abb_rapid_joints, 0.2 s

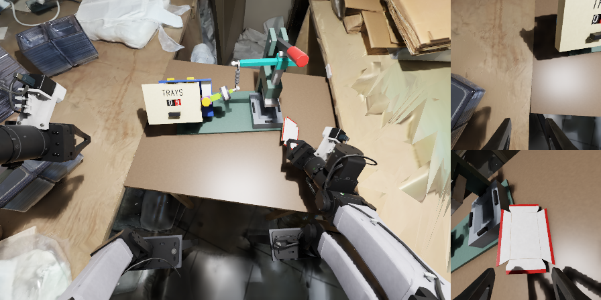R joints -13 54 7 14 -17 29, 274 -239 55, 84 11 -53, -25 -79 -56, 63. L joints 32 65 71 -70 20 36, 241 317 226, 52 -7 -85, -14 -99 0, 38. Camera 32 10 599, 41 -4 -91, -6 -100 1
T_ROB_R: MoveAbsJ [-13.4,54.5,6.5,14.4,-17.1,29.0], vmax, fine, tool0;
T_ROB_R: g_MoveTo 63.2;
T_ROB_L: MoveAbsJ [31.8,65.4,71.4,-70.1,20.4,35.6], vmax, fine, tool0;
T_ROB_L: g_MoveTo 37.6;

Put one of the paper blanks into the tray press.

T_ROB_R: MoveAbsJ [-13.3,56.0,4.8,17.1,-18.9,28.3], vmax, fine, tool0;
T_ROB_R: g_MoveTo 62.8;
T_ROB_L: g_MoveTo 37.5;
